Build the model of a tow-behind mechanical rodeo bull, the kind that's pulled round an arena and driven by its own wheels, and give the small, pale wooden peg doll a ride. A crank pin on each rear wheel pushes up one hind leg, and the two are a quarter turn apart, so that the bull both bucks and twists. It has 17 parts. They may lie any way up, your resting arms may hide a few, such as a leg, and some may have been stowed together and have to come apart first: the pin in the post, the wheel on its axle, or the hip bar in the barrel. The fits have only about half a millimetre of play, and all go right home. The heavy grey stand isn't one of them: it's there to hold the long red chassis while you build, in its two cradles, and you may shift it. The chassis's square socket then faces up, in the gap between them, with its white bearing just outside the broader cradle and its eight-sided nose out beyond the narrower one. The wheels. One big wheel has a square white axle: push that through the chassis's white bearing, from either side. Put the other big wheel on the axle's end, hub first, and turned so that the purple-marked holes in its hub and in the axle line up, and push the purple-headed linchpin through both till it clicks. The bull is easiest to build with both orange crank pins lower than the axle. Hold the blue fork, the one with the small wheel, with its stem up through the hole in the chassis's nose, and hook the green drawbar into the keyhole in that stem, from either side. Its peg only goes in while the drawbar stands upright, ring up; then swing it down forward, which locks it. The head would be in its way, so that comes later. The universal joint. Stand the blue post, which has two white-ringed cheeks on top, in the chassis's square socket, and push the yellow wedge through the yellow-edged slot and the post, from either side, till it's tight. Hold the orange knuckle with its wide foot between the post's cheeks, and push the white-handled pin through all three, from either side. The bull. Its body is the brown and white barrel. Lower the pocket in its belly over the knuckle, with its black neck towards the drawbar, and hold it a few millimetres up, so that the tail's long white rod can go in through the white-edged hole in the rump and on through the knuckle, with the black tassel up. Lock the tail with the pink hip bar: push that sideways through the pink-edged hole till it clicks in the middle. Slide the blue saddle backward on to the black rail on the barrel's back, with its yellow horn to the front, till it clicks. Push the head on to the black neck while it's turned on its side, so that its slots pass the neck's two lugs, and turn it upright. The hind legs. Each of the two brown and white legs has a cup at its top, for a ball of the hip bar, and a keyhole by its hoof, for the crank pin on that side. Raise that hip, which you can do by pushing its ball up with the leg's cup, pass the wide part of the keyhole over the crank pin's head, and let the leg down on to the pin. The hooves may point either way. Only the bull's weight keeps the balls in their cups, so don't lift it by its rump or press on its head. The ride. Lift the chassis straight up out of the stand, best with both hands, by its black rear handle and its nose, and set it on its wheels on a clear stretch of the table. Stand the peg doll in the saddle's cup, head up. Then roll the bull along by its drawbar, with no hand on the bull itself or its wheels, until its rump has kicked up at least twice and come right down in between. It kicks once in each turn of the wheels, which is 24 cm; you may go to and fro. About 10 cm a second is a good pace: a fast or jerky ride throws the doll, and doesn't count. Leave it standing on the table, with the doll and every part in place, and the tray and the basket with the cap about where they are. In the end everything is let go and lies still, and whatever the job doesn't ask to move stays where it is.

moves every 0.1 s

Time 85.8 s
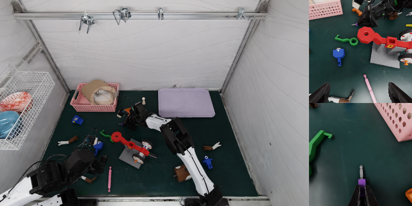C549 R452721396423561520524498597010 L437679327518570569597500475088

hold
hold
hold
hold
hold
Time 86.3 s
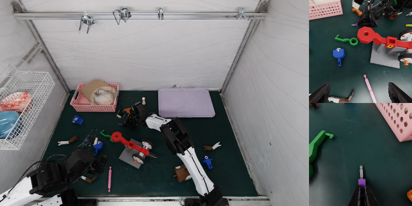C549 R452721396423561519523499597010 L437679327518570569597500475088

R503494500 L515499507498519503492
R505487500499500499491 L529498513496537506492
R505483501 L531499526494549509495
R505479503501501499491 L534499533494557510500
R505475506503502499491 L526503532490552511500
